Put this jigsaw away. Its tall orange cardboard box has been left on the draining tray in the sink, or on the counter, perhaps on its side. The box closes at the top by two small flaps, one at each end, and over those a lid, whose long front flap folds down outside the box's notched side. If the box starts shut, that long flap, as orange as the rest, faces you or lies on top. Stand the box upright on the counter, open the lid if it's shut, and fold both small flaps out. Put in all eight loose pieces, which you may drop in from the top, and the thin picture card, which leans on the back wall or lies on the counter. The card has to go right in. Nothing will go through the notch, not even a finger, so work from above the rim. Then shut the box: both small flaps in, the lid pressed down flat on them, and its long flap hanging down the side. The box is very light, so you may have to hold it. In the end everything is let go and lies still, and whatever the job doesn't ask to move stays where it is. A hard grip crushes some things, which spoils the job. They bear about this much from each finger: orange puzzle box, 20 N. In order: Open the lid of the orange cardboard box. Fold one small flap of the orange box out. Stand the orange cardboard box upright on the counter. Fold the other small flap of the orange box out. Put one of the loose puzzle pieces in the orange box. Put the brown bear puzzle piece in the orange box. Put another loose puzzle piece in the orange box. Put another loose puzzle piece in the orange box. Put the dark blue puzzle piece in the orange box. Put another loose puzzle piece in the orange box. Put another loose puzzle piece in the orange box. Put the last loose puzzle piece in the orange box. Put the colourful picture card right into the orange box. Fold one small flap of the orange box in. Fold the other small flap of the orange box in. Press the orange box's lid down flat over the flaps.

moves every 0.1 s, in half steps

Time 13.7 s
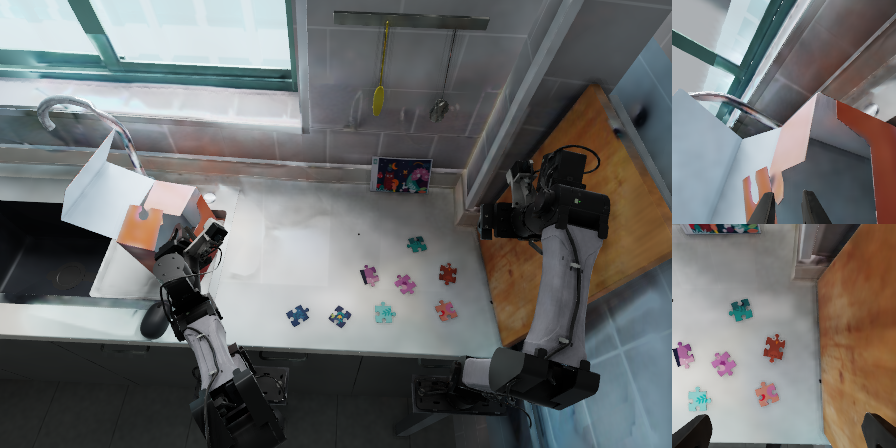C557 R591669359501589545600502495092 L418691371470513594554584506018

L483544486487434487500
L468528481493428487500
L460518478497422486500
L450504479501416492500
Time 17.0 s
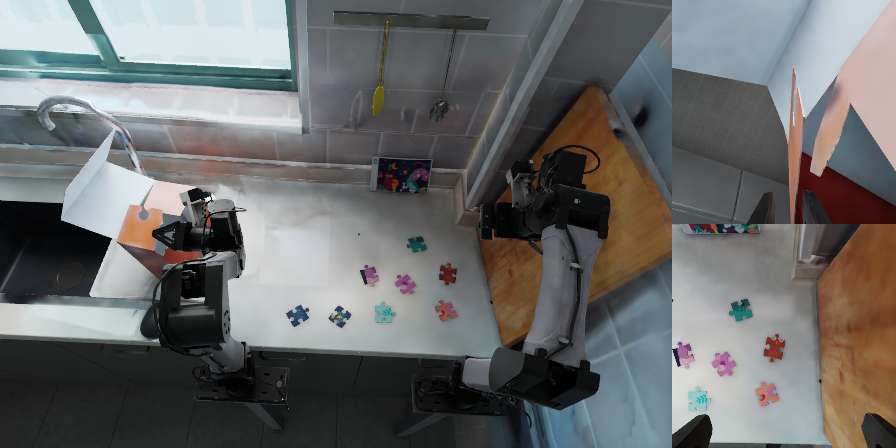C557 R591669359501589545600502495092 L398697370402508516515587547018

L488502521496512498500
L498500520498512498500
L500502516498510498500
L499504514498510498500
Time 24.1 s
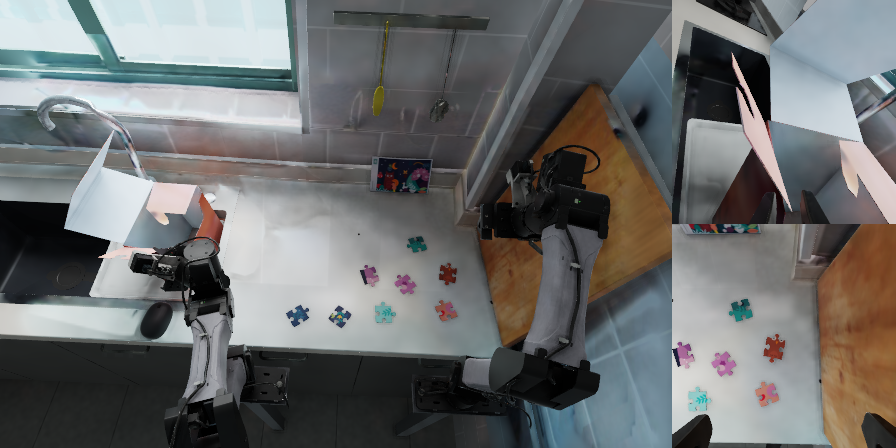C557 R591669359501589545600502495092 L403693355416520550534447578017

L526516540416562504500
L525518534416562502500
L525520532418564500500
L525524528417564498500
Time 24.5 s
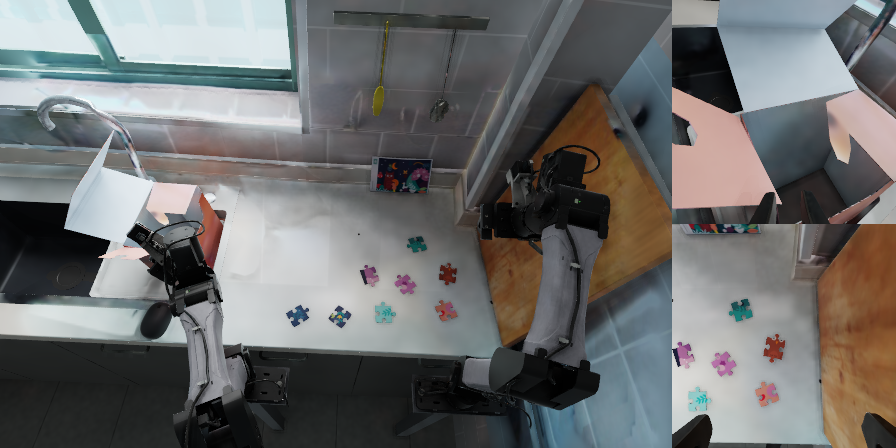C557 R591669359501589545600502495092 L404692361432540561559480579017

L524524524419564494500
L524522520419566492500
L520520516423566490500
L517522510424568485500
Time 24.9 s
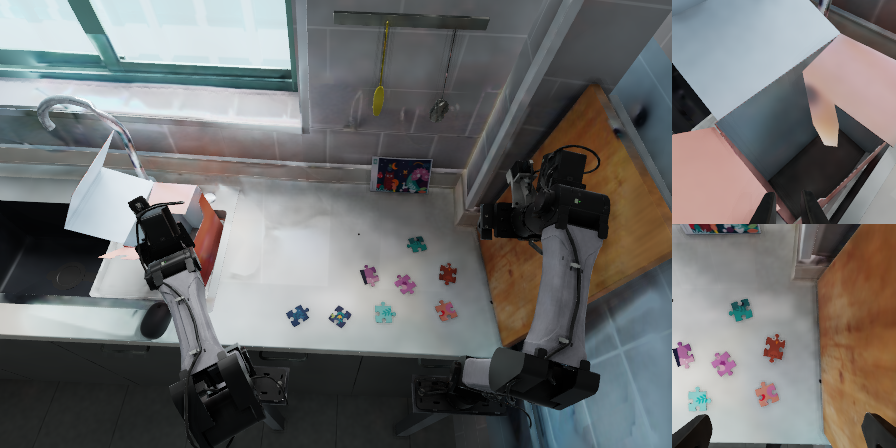C557 R591669359501589545600502495092 L404692364447561560576503565017

L517526506428570481500
L516526502430570479500
L518530500431572475500
L520530496433572472500
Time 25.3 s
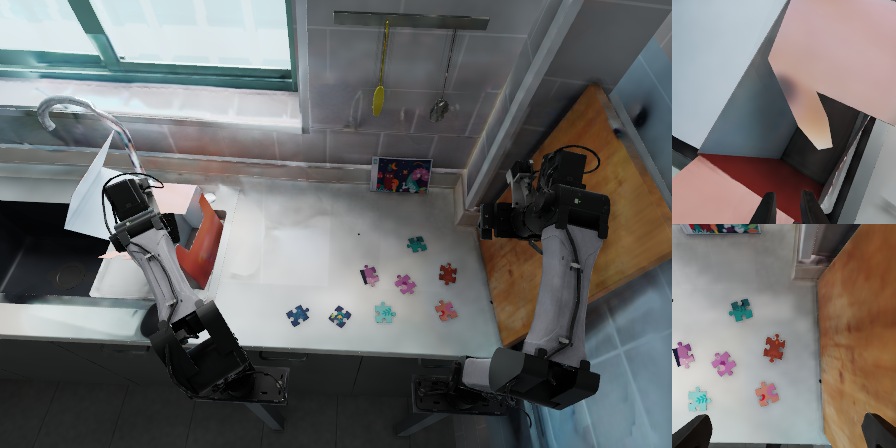C557 R591669359501589545600502495092 L401693369471583548594514532017

L519534490437574468500
L522536482438574464500
L528536475442570463500
L533534471446566461500
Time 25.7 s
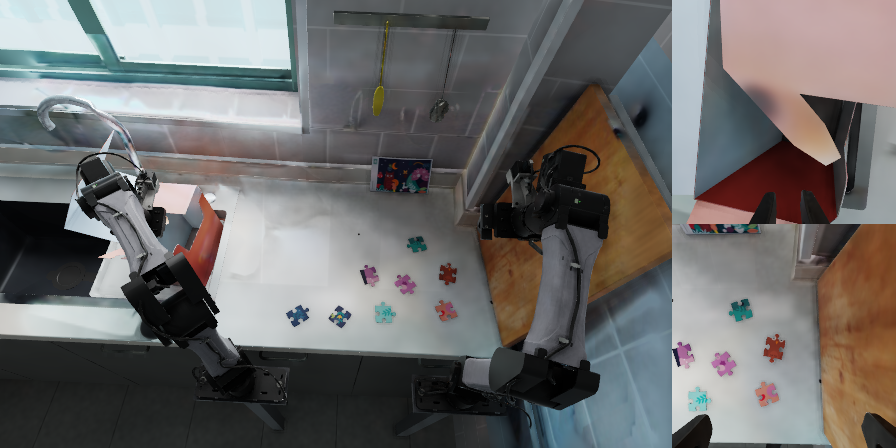C557 R591669359501589545600502495092 L398697371491594532600509501017

L539528466454554464500
L539522464463544468500
L539514464471528475500
L535508470480516480500
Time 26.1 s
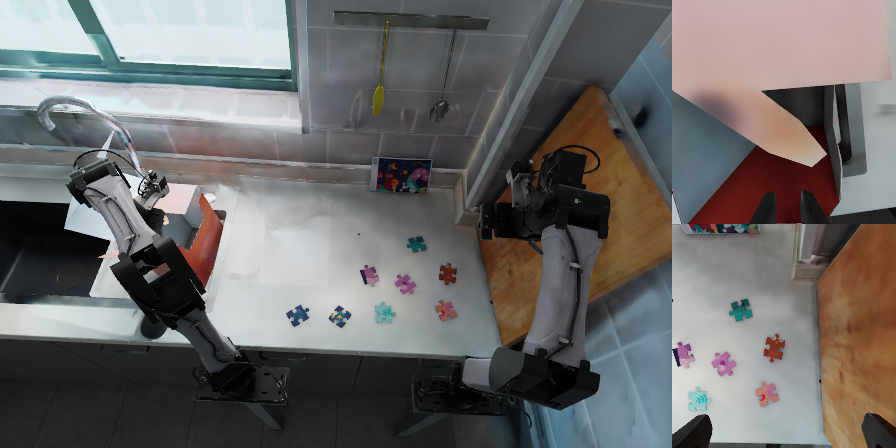C557 R591669359501589545600502495092 L399700370505598518597499478017

L530506475484508483500
L526506481486504483500
L525506484488502485500
L523504484488502485500
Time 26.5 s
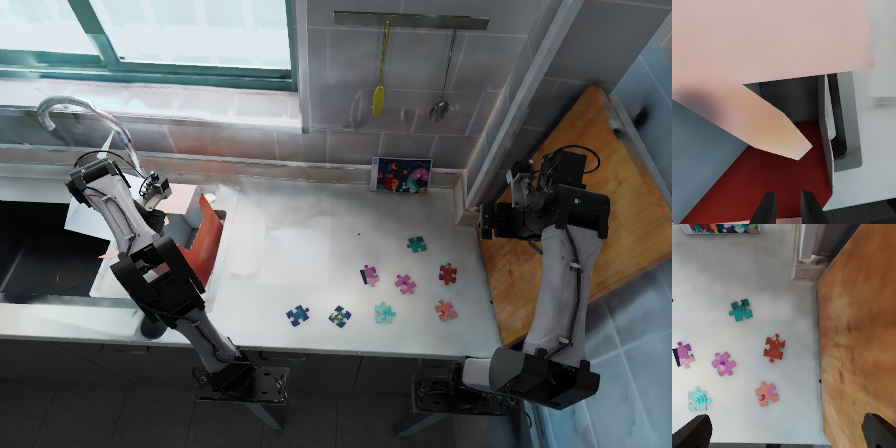C557 R591669359501589545600502495092 L400700369507598516597497475017

L521506486489502487500
L517504486491500489500
L513504489493500493500
L509500491495500494500
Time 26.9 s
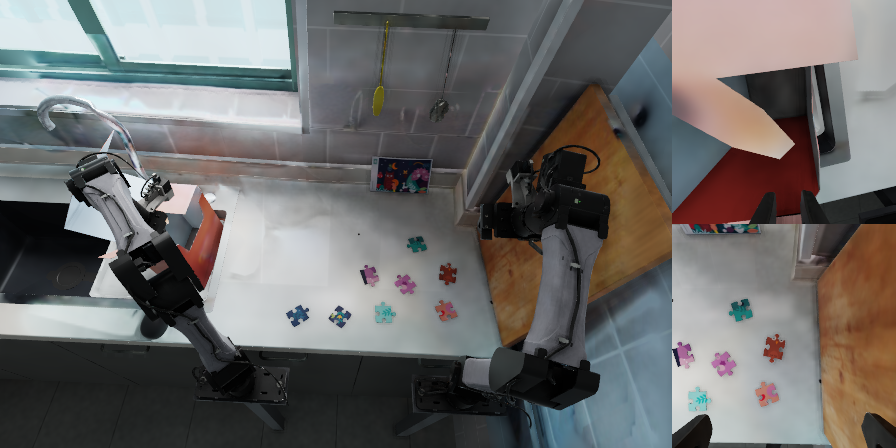C557 R591669359501589545600502495092 L403700367512599512596491475017

L504500496
hold
hold
hold
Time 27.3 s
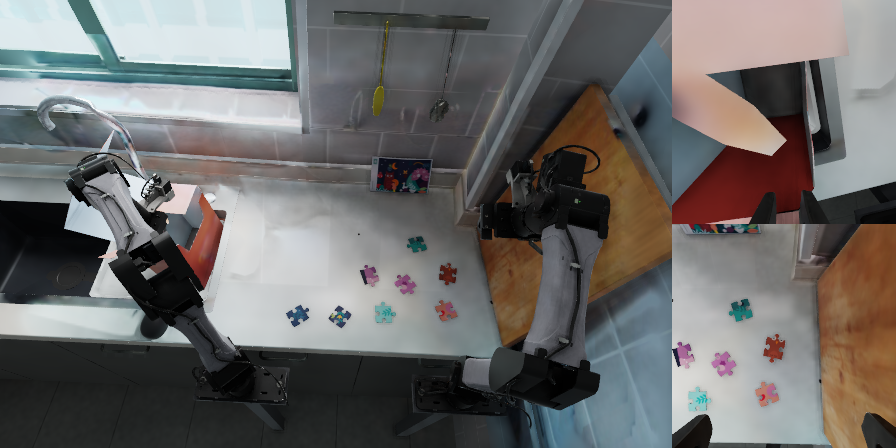C557 R591669359501589545600502495092 L403700367514599511596490475017

hold
L508504503500496498500
L519506506500492496500
L529510507499488492500
L537512506497486490500
L533516505491488495500
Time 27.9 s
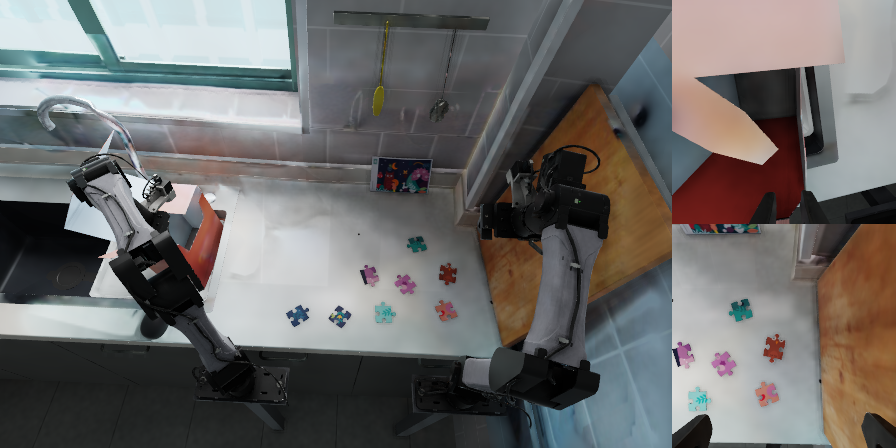C557 R591669359501589545600502495092 L405701367516598510597486479017

L527514505488492499500
L518522502490494501500
L512530499490496501500
L508538495492496501500
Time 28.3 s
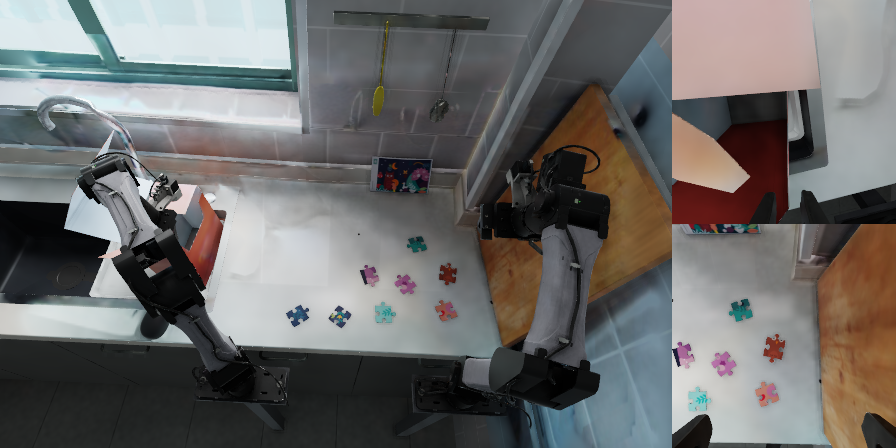C557 R591669359501589545600502495092 L408703368518598508597484480017

L506544499494496503500
L503544506496498504500
L501542510501498508500
L499540512501498508500
